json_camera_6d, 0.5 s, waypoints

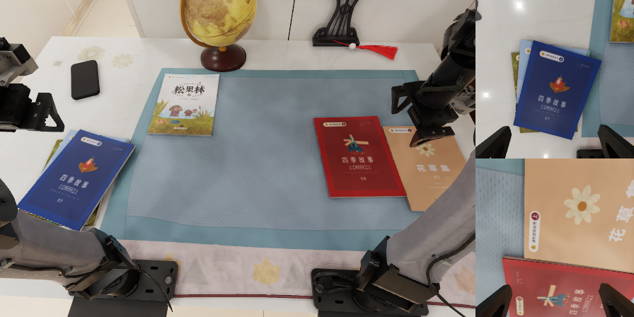R 388 -75 587, 5 47 88, 13 87 -47, 92. L -380 -62 477, 5 29 96, 100 2 -5, 91. Camera 545, -2 -51 -86
{"right": {"position": [0.388, -0.075, 0.587], "rotation": [0.990, -0.139, 0.014, 0.129, 0.872, -0.473], "gripper": 0.092}, "left": {"position": [-0.380, -0.062, 0.477], "rotation": [0.037, -0.957, 0.286, 0.998, 0.022, -0.054], "gripper": 0.091}}

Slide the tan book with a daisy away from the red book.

{"right": {"position": [0.423, -0.115, 0.606], "rotation": [0.506, -0.788, 0.350, 0.859, 0.426, -0.283], "gripper": 0.092}, "left": {"position": [-0.380, -0.062, 0.477], "rotation": [0.037, -0.958, 0.285, 0.998, 0.022, -0.056], "gripper": 0.092}}
